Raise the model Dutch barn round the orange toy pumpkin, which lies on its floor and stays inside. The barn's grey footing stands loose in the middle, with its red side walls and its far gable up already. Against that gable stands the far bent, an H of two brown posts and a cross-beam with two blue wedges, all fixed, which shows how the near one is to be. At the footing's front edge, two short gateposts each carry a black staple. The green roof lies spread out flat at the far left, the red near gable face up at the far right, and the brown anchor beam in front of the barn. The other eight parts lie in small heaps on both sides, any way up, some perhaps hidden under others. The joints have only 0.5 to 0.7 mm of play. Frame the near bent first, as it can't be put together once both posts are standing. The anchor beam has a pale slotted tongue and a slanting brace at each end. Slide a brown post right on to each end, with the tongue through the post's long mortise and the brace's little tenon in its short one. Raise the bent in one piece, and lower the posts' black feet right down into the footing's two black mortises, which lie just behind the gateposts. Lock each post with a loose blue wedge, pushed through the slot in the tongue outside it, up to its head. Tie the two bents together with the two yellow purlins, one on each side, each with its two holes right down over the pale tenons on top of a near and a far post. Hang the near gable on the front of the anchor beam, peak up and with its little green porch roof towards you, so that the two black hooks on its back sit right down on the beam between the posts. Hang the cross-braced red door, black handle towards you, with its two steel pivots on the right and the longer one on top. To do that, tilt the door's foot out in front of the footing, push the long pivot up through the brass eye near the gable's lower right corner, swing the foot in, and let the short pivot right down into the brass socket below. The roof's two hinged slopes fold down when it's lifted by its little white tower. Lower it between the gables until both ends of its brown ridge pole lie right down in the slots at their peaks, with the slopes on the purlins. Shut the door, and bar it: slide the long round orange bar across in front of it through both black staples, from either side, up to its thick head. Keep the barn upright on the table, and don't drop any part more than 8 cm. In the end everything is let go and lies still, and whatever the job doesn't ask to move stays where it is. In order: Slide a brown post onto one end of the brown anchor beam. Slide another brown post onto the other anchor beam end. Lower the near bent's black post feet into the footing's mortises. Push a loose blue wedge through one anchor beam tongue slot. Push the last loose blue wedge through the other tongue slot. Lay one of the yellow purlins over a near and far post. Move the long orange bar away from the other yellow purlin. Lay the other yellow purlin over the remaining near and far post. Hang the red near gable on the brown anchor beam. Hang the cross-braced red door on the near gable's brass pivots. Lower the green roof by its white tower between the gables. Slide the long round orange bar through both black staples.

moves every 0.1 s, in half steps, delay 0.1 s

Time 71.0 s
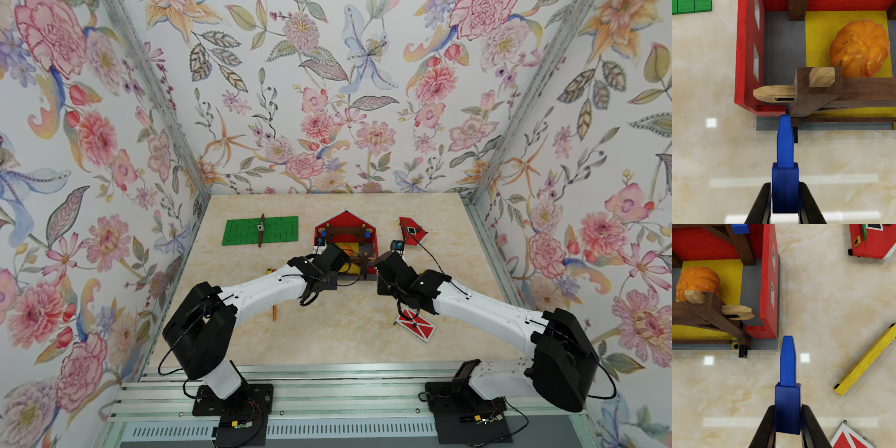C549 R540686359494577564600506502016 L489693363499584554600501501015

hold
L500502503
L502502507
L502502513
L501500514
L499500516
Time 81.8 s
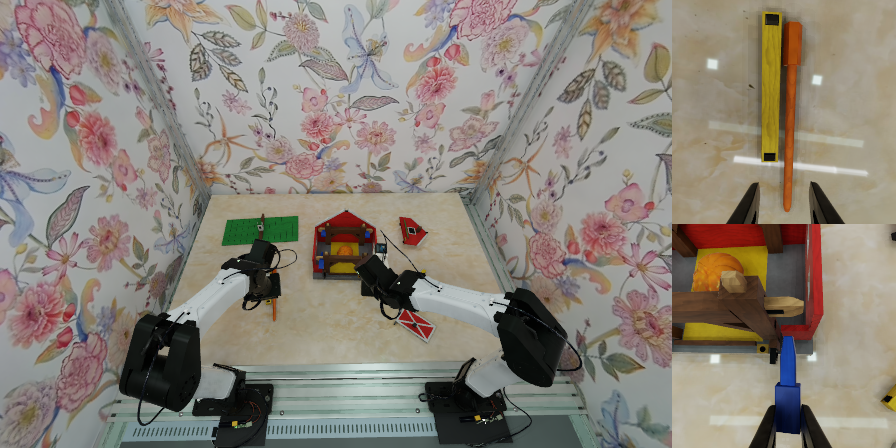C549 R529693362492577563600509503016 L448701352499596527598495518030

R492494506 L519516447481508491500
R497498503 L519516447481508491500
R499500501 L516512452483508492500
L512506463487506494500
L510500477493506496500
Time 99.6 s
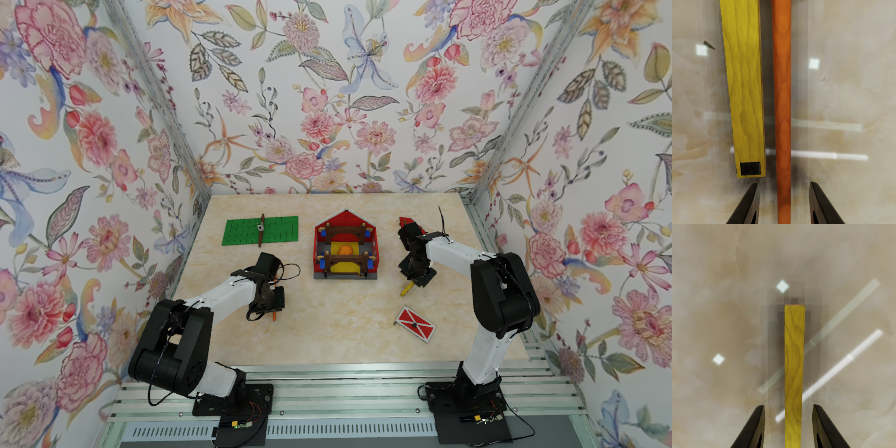C549 R567711372511598515571503430031 L451714346504598520599493515030

R505514494 L500504497
R504512496
R504508498
hold
hold
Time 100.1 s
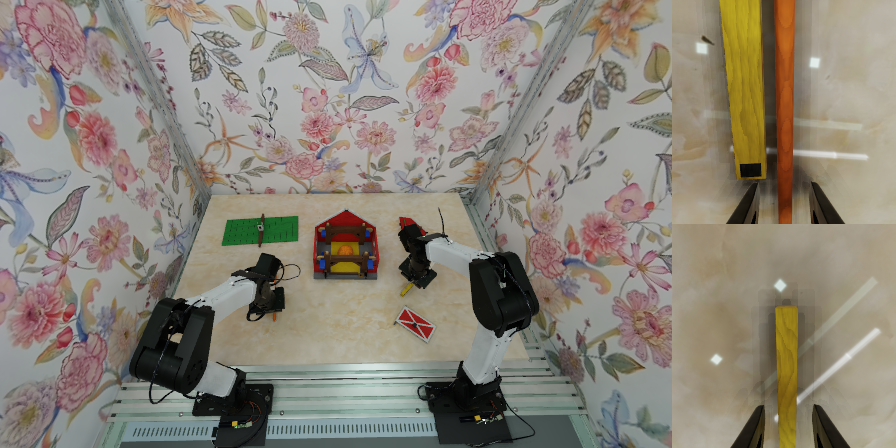C549 R567713371511598513571501429031 L451715346504598519599493515030

hold
hold
R499500499499498499469 L500500500500500500470
R499500499499498499469 L500500500500500500470
R499500499499498499488 L500500500500500500488
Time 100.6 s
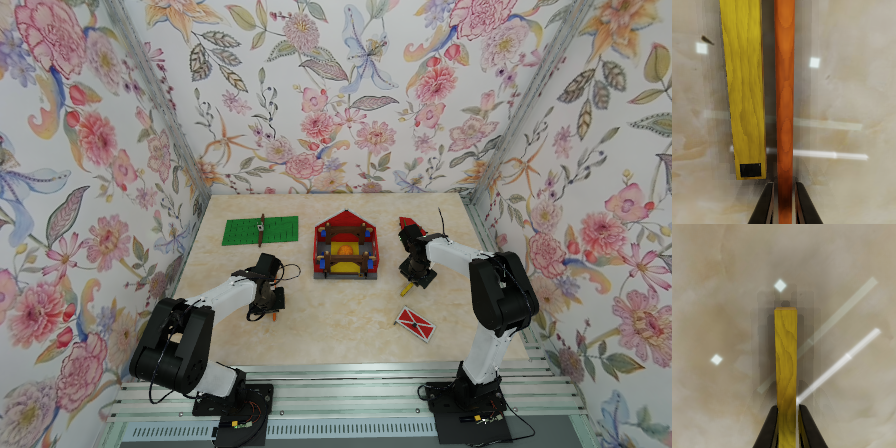C549 R568713371511598513571501429011 L451715346504598519599493515010

R499498499499498499491 L500500500500500500493
R500498497499498499491 L501500499500500500493
R501498499499500499491 L500500497500500500493
R499480507501500501491 L499484504503500500493
R496462513506500503491 L496468510506498500493
R495452512507500504491 L496456507504500498493
R493448510507500504491 L500446506504504498493
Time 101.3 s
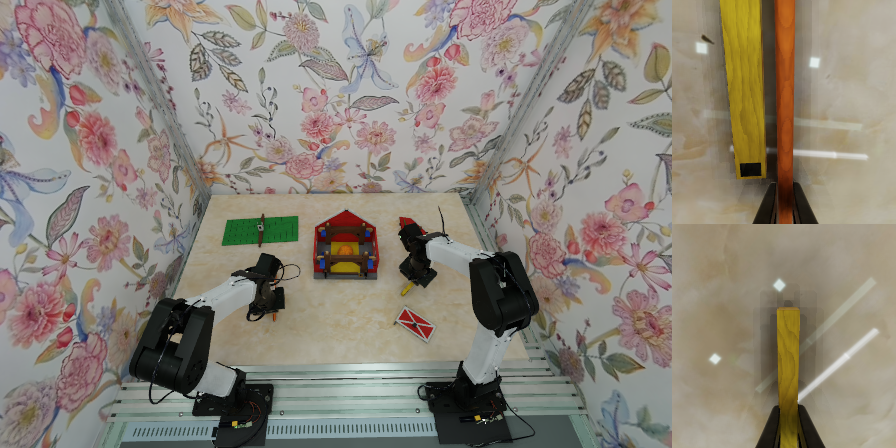C549 R567712372511599513571501430010 L451715346504598518599493515008

R492450506512498508491 L500440508507512498493
R490448508515498513491 L499440507507520498493
R485448519528498523491 L494458492506532500493
R480454525534496531491 L492474479503544500493
R480464525542496538491 L493484472504552501493
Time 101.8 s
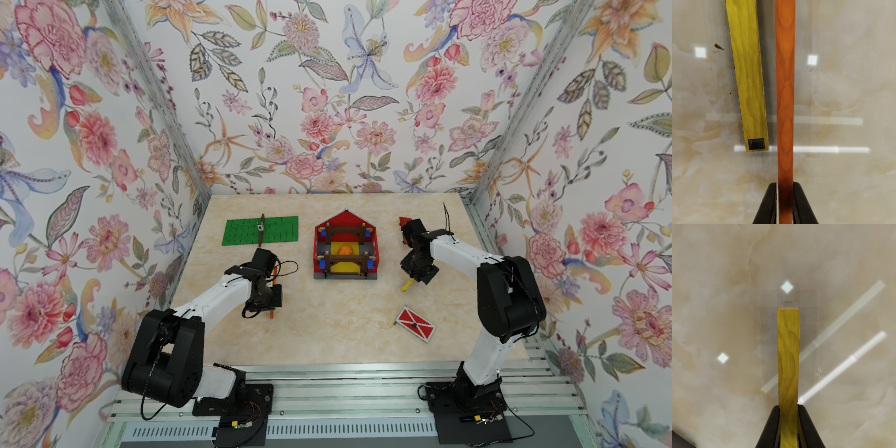C549 R567707372507598518572508431010 L451708345506598519599492507008

R476464532546496542491 L491492468501558501493
R476462532549494544491 L491494465501560501493
R475458537550494546491 L490492469503560503493
R475456537553492545491 L491492468504562501493
R473452535553492545491 L491490468504562501493
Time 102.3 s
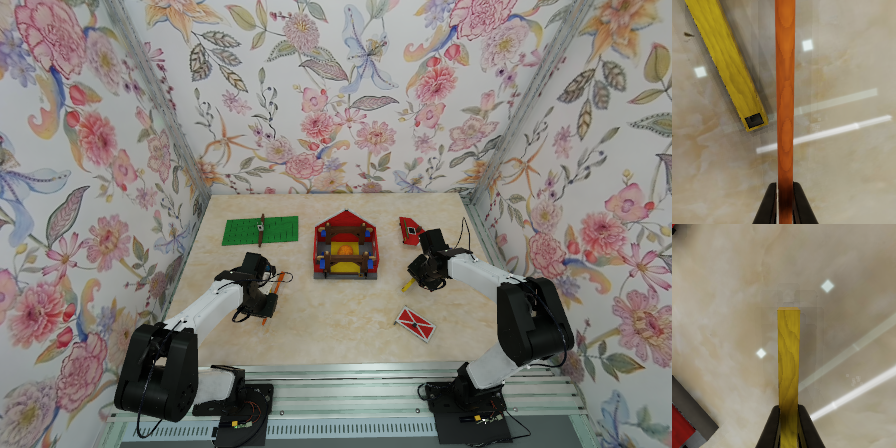C549 R568707372488592536567534434010 L448708339511598516597493477008

R473448535556492545491 L491492468503560500493
R474442538556490545491 L493492466503560500493
R476440538557490544491 L494494465503562500493
R478436537560490544491 L493492464503562500493
R482450529553492540491 L494492465503562500493
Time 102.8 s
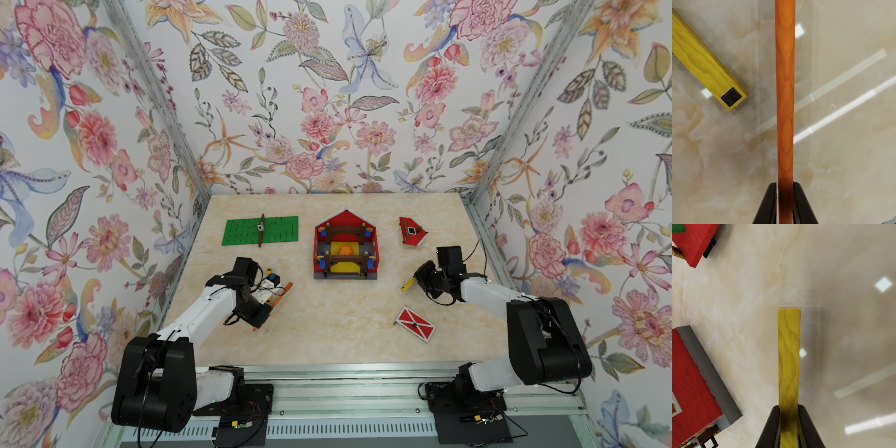C549 R568707372470578555557561444010 L445708334514598511585494447008

R486462525547494537491 L494492465501560499493
R487470523538496529491 L494494465501560499493
R490482518531496523490 L493494464501560499493
R489486515522496517490 L494494462501560499493
R491488513518498513490 L494492462501560499493
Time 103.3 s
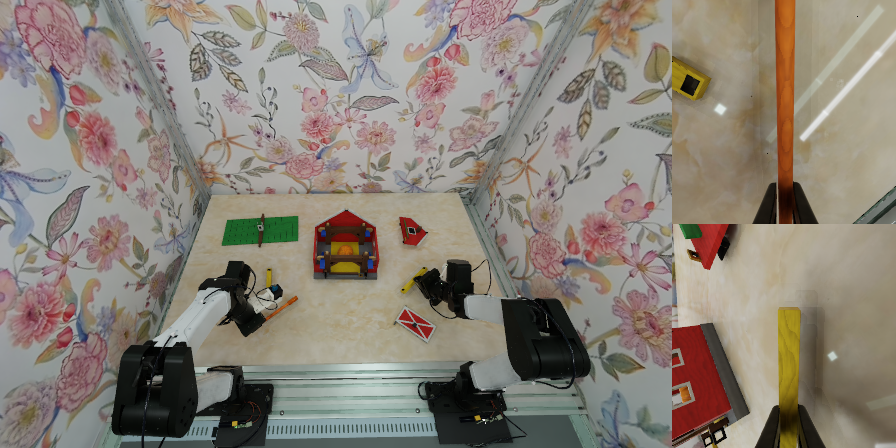C549 R568711371460565565547575453011 L443708329515599507563495423008

R491484516516498512490 L494494465500556497493
R489484515515498511490 L494496468501552496493
R491484513513498509490 L497506473500542497493
R491484513513498509490 L499514477498532496493
R491482510512498508490 L502510486498520496493
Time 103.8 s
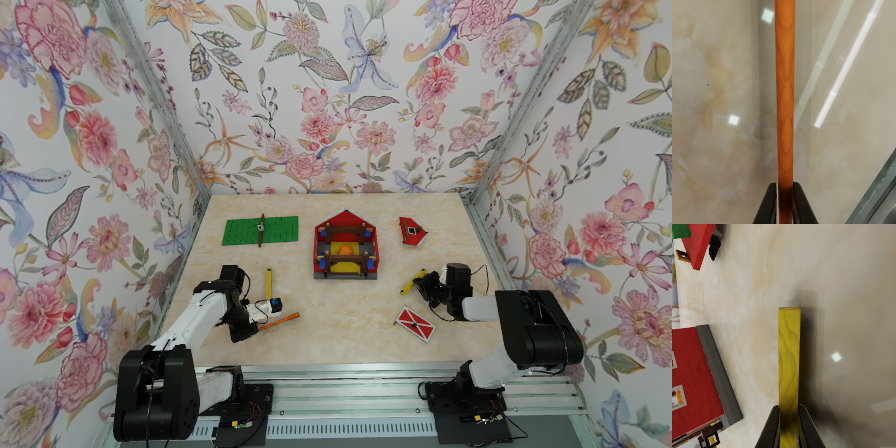C549 R568713372459563566546577455011 L440709324516599502539495408008

R492486506510498507490 L501508493498512496493
R493492505507498507490 L504510498501508496493
R492492503507498507490 L504512498501504496493
R493492502506498505490 L506512497
R494492500504498504490 L504510498
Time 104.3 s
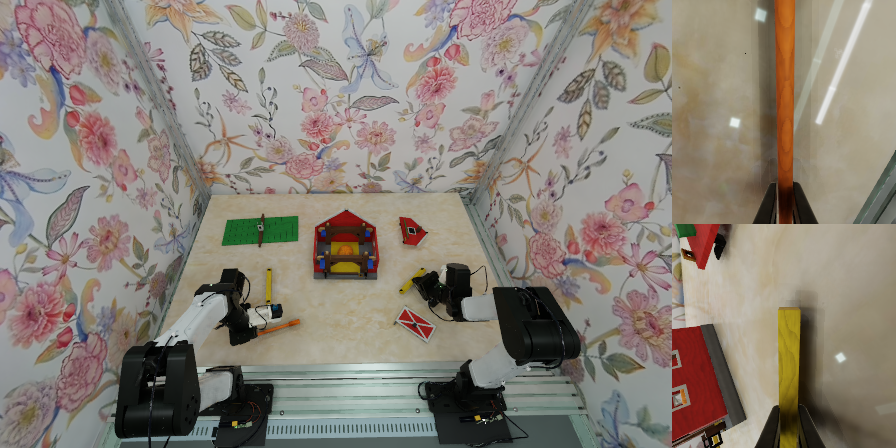C549 R568713372458561567545578457011 L440712323516599500534494406008

R496492499503498506490 L504510498
R496492499503498506490 L507510495498504496493
R496492499 L508508494497506494493
R496492499 L508504494498504496493
R496492502 L507502495
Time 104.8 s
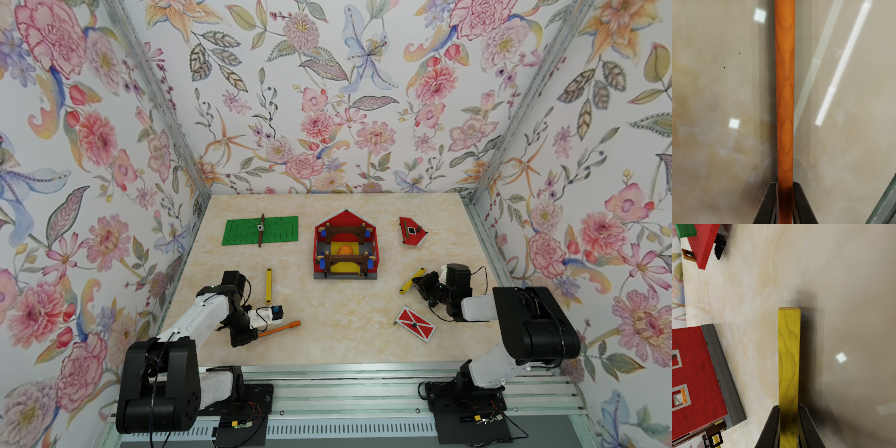C549 R568713372458561567544578457011 L440714322517599500534494406008

R496494502 L505500494
R496494502 L504500493
R496494502 L503500494
R497494503 L503500494
R499494504 L503500494
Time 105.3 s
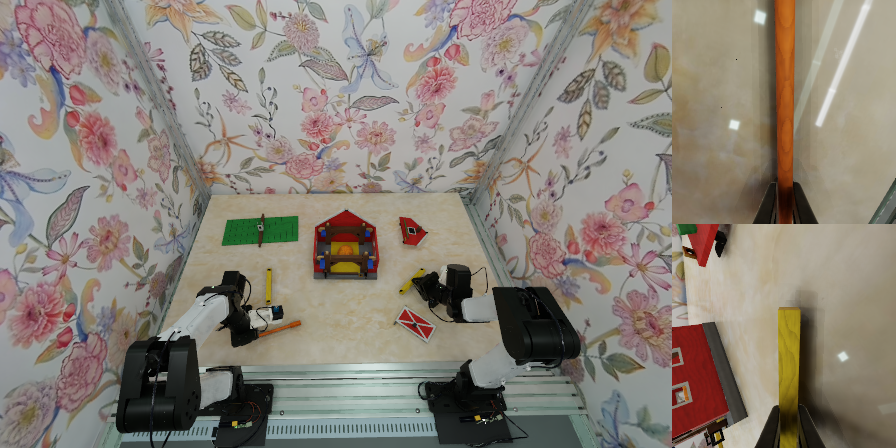C549 R567713372457560567544579457011 L440714323517599500534494406008

R500494503 L503500494
R500494503 L503500494
R500496503 L503500494
R502496504 L501498496
R500496503 L501498496
R500496503 L500498497
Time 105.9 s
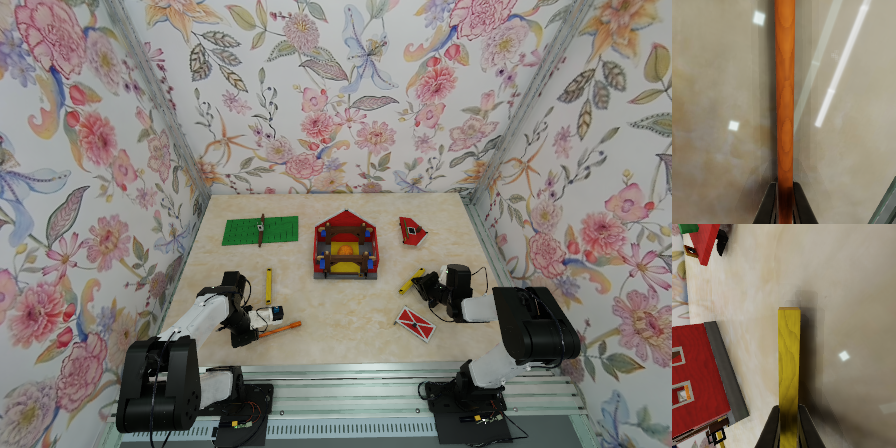C549 R567713372456560567543579457011 L441715322518598499533493406008

hold
hold
hold
hold
hold
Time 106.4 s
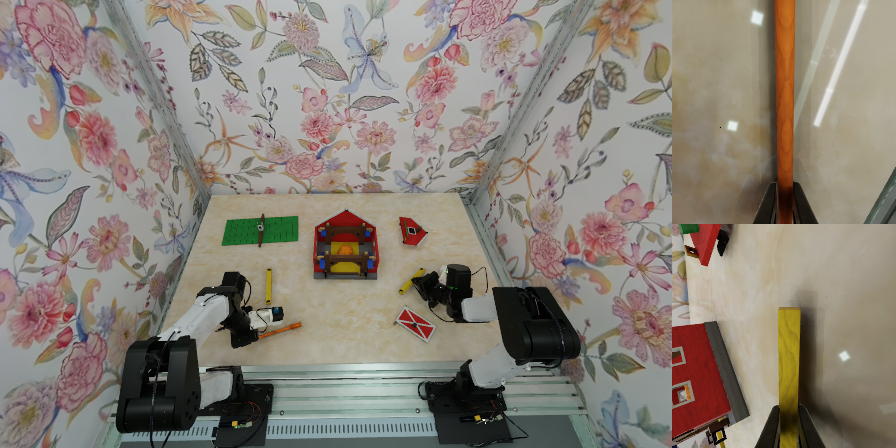C549 R567713372456560567543580458011 L441715321518598498533492406008

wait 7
R501500501501500499506 L500500503500500500509
hold
R501500501501500499514 L500500503500500500514
L500500503500500500508
R500494500 L498490511506500500507
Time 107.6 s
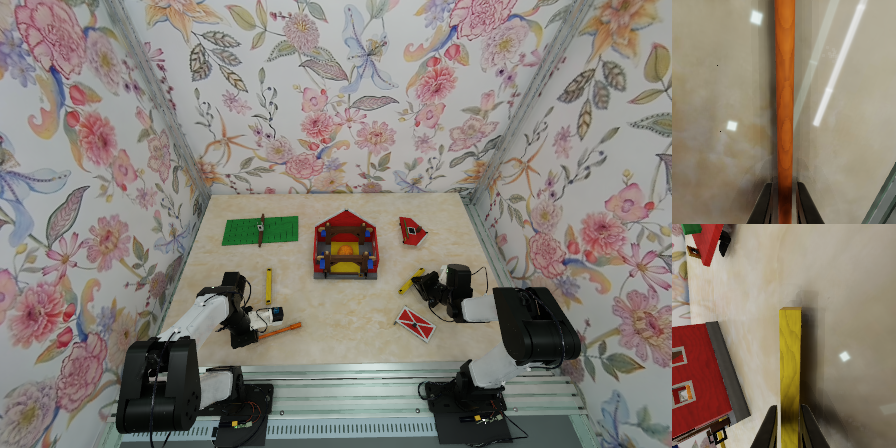C549 R567713372456560567543580458019 L441715321518598498533492406016

R499488501503500500492 L497480519508500500500
R501490493501498499493 L498474511506500500500
R502498486496498499500 L499472504
R507504469489498498500 L498464493497498500500
R512510454483498498500 L497456489
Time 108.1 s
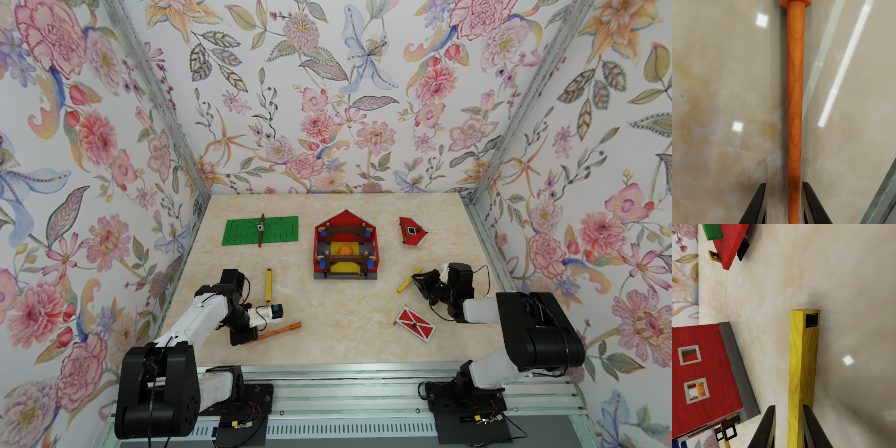C549 R567709373456557569543581460017 L441712323518598501532495405020

R522492449481500494500 L499446501500490497500
R526478448480502493500 L499442513504482496500
R520472451478504483500 L503452527508470494505
R519472458476508473500 L506460541511458491505
R516486471473512465509 L510472549512450489506
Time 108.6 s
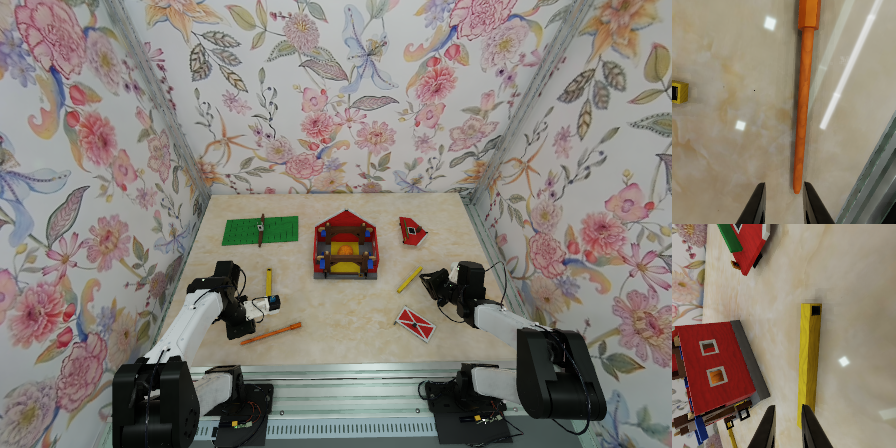C549 R571699368461560570545579458017 L440702326518598506539499408023

R512502475469516456509 L511476556515444489500
R510526477462516452511 L509484559517442491500
R512536475459518450507 L504488558515440492500
R514538475459520450508 L503494556512440492505
R514534472461520448505 L501498552511438494505
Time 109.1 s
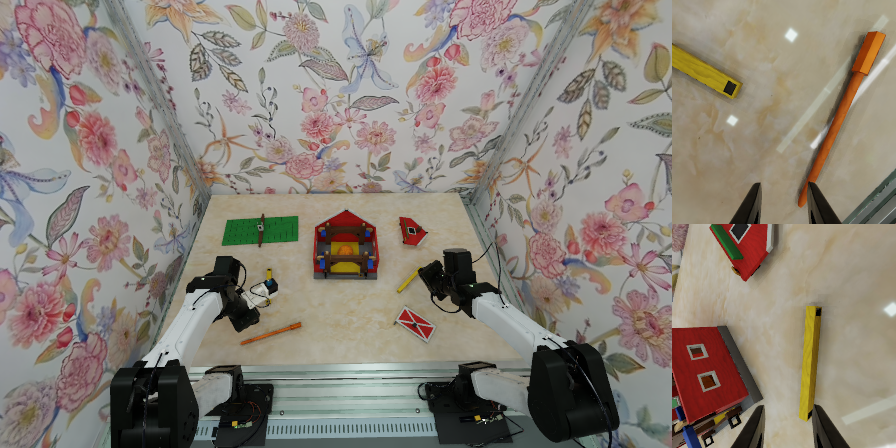C549 R569695368480575564560561448031 L441700332518597517565501424028

R517526472462518450505 L500498554512438495506
R517518472463518448500 L498500552512438495500
R517518472465518447500 L497500554512438495500
R517518469465518447500 L497498554514438496500
R517516472466516448500 L496498555514438496500
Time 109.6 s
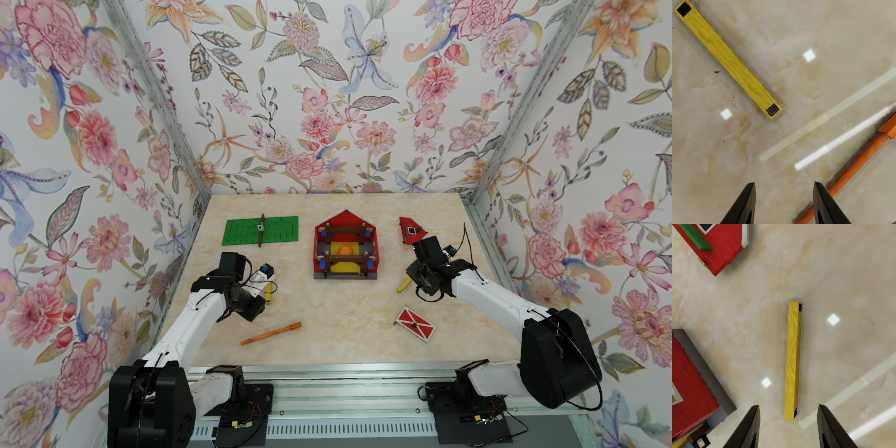C549 R565695367505586551570533437037 L442699340514595528586502450035

R516512474468514449500 L494496557517438496500
R510514482472512456500 L492496557517438496500
R506518487478510461500 L493494558518438498500
R511526488483506471500 L493492558518438498500
R512528489488504481500 L495488560520438496500
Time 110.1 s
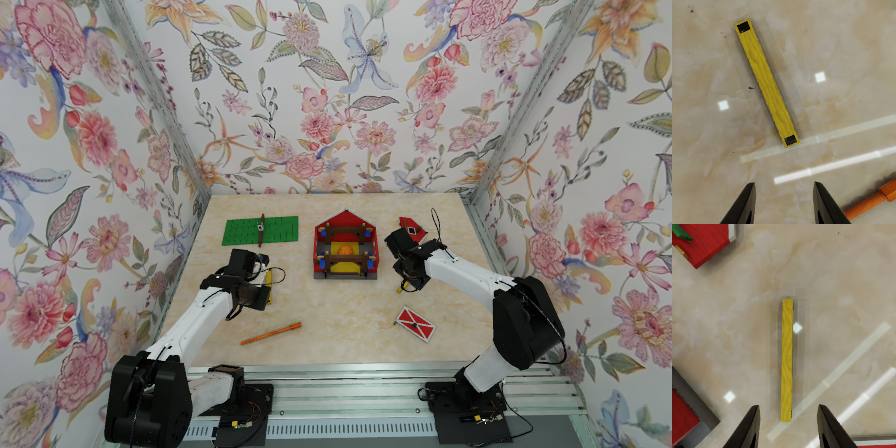C549 R562696369525589539572510432037 L444699347505593537598502480035

R518524489489504485500 L495484563522440496500
R518524492492504488500 L496480567522444496500
R519526493492504488500 L499482564522456496500
R519526493494504489500 L500486559521466498500
R519528491492504488500 L498494547517476499500
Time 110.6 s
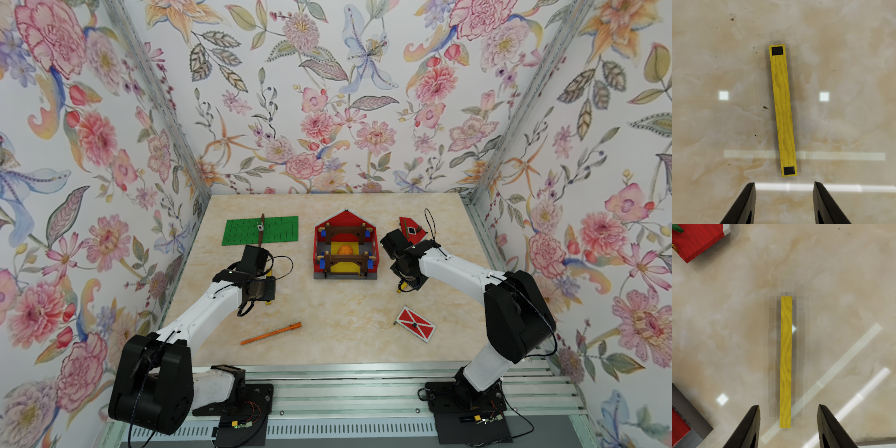C549 R561698369527589538572508431037 L445699354496591541600501507035

R521530486491502486500 L499498540516484501500
R523530483489502485500 L498498536513488501500
R526528480489502485500 L496502531511492502500
R525526482489504485500 L494506527509494502500
R523524480488504486500 L494508524509494502500
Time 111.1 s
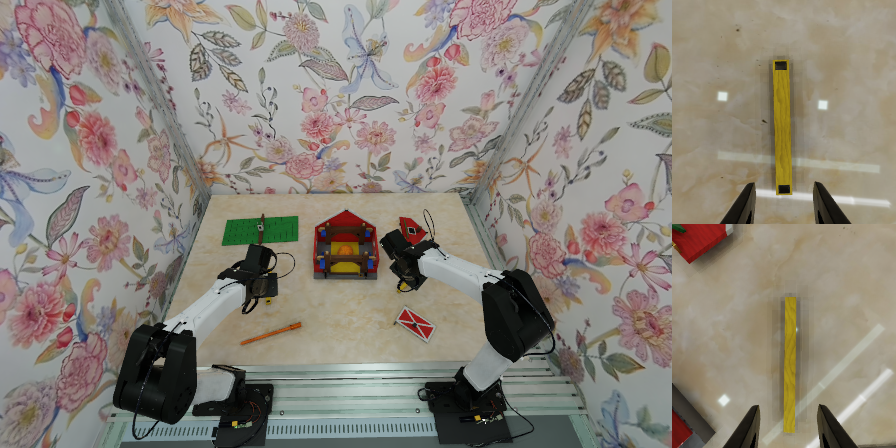C549 R561699370527588539572508431037 L445701357495590543599500513035

R523524480489502488500 L494510519507494504500
R523522480489502488500 L492512515506494503500
R522520482489502488500 L491512510504494504500
R516514488492502490500 L491510510504494504500
R511506491495502493500 L493508510504494504500
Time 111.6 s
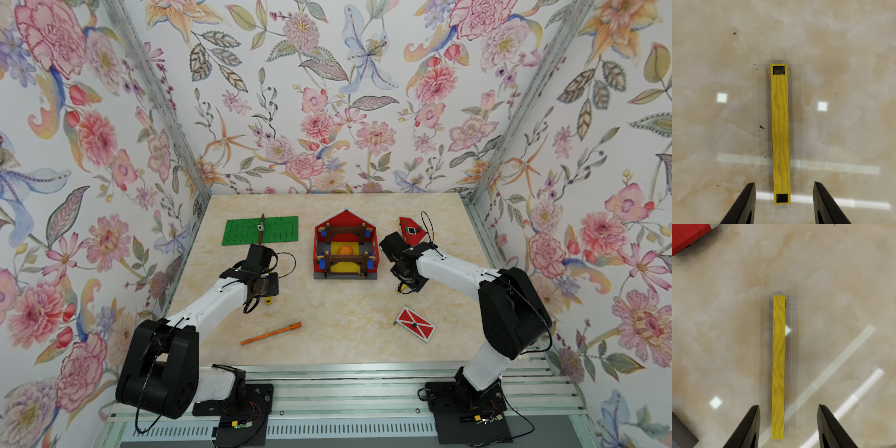C549 R563701368530588536572503431037 L445702358495590544599499513035

R507500495 L492506509504494504500
R503500497 L492506509504494504500
L491506510504494504500
L492504509504494504500
L495502506
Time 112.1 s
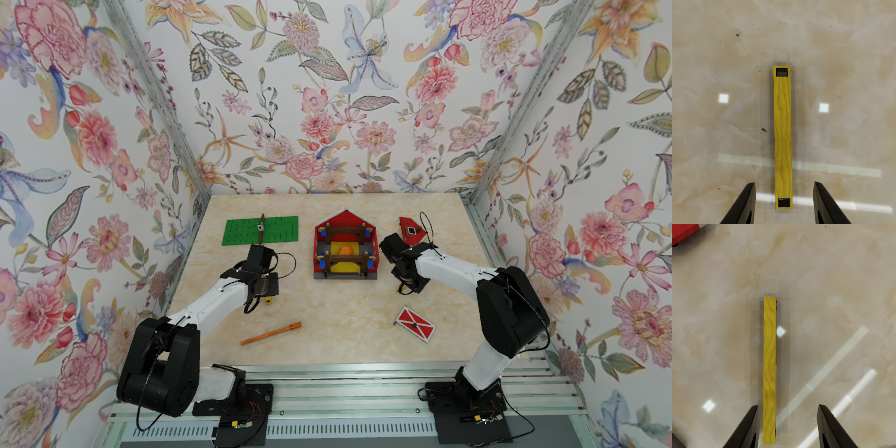C549 R564702368533588534572501431037 L445703359493589545599501514035

L497500503
hold
hold
hold
hold
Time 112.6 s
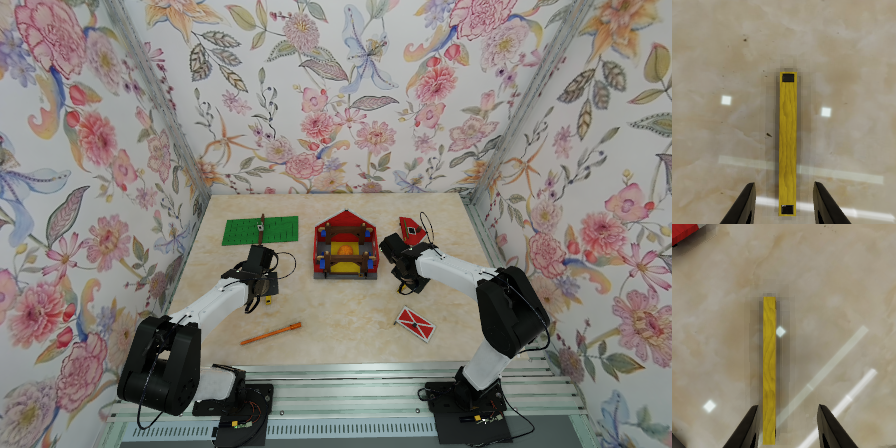C549 R564702368533588534572501430037 L444703360491588546599501516035

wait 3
R493494499493498507500
R486488498485494513500
R486480501477494522500
R482470508472494528500
R483470509470492530496
R485474508470492530500
R488484508473492527500
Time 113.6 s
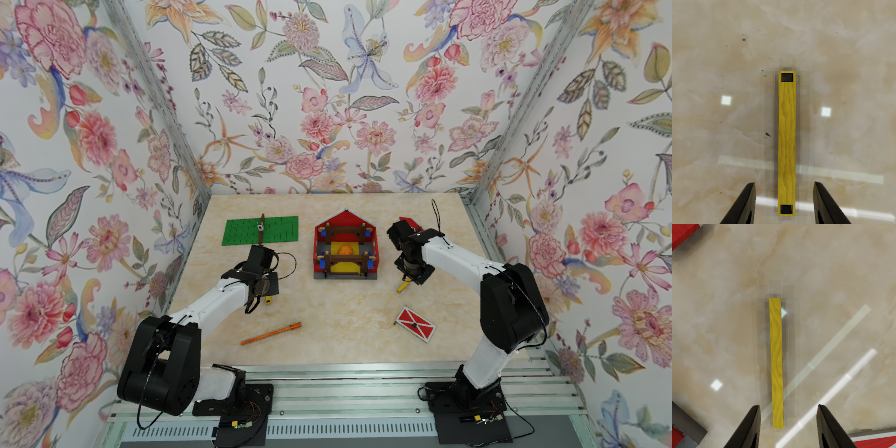C549 R564698370523594524570501429035 L444703360491588546599501516035

R489488512477492525500
R489500512484494518500
R489506512491494513500
R488504508495494509500
R486504509498494509500
